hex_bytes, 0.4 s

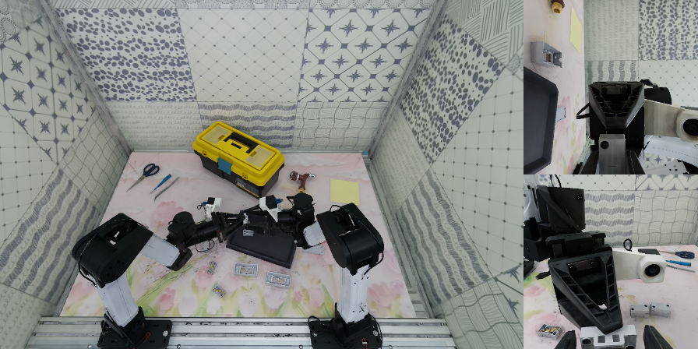R -44 740 416, -100 1 0, 0 1 100, 48. L -68 742 413, 93 2 37, 2 -100 1, 20. Camera 886, 0 77 63, 100 0 0

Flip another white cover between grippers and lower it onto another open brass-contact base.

8558B05A06727FD8067217A9783705A177B48FDE95
